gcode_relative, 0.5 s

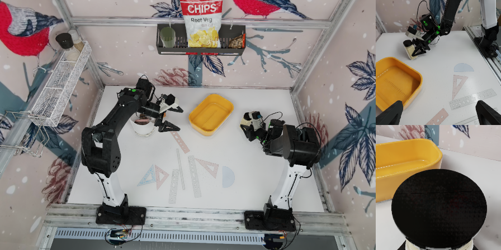R 461 -256 37, 76 54 -37, 56 -83 -4, 42. L 341 77 240, -9 -91 -41, -100 9 1, 88. Camera -173 17 969, 55 2 -83, 3 -100 -1

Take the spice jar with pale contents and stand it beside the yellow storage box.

T1 G91 G1 X0.3 Y0.1 Z-0.3 A0.3 B0.0 C-0.1 S0.0
T2 G91 G1 X0.0 Y0.0 Z0.0 A0.0 B0.0 C0.0 S88.8
